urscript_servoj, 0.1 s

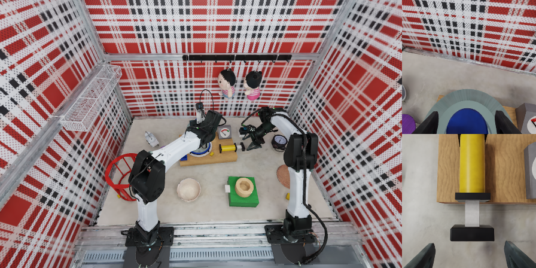R joints 4 130 117 -77 -32 -93, 433 -187 100, -5 52 -85, 99 11 0, 75. L joints -39 106 91 -22 -47 -29, 465 90 249, 88 23 -42, 25 -97 0, 62. Camera -140 91 837, 66 -2 -75, -2 -100 1
servoj([0.0646, 2.2621, 2.0338, -1.3495, -0.5520, -1.6180]) # right
rq_move(51) # right
servoj([-0.6770, 1.8488, 1.5957, -0.3909, -0.8216, -0.5072]) # left
rq_move(87) # left

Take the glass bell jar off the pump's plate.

rq_move(49) # right
rq_move(197) # left
